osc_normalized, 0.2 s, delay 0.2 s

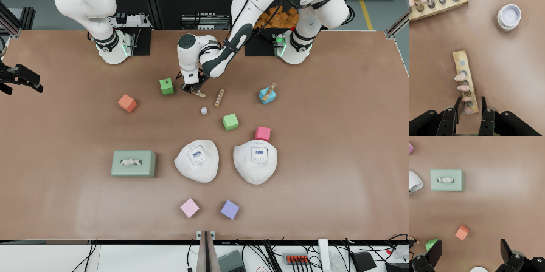R 545 -515 515, -3 4 -100, 4 -100 -4, 89. L 246 -71 36, 1 -1 -100, 80 -60 2, 32. Camera 872 2 1065, -32 0 -95, 0 100 0

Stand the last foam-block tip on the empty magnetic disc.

[0.000, 0.000, 0.000, 0.000, 0.000, 0.000, -0.99, -0.015, -0.083, 0.064, 0.000, 0.003, -0.225, 0.28]
